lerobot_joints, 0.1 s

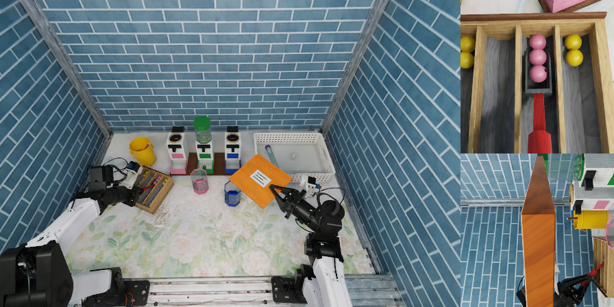R joints -10 35 15 22 -55 90, 249 -205 244, 71 71 1, 2 0 -100, 6. L joints 6 74 43 -23 19 23, 329 285 104, 59 -26 -76, -40 -92 0, 14. Camera -120 -62 867, 64 -1 -77, -1 -100 0
{"right_j1.pos": -9.8, "right_j2.pos": 35.4, "right_j3.pos": 15.2, "right_j4.pos": 21.9, "right_j5.pos": -54.6, "right_j6.pos": 90.3, "right_grip.pos": 6, "left_j1.pos": 5.7, "left_j2.pos": 74.2, "left_j3.pos": 42.8, "left_j4.pos": -22.5, "left_j5.pos": 18.8, "left_j6.pos": 23.4, "left_grip.pos": 15}

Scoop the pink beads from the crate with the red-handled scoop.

{"right_j1.pos": -9.8, "right_j2.pos": 35.4, "right_j3.pos": 15.2, "right_j4.pos": 21.9, "right_j5.pos": -54.6, "right_j6.pos": 90.3, "right_grip.pos": 0, "left_j1.pos": 6.1, "left_j2.pos": 73.9, "left_j3.pos": 40.6, "left_j4.pos": -18.0, "left_j5.pos": 19.8, "left_j6.pos": 22.6, "left_grip.pos": 0}
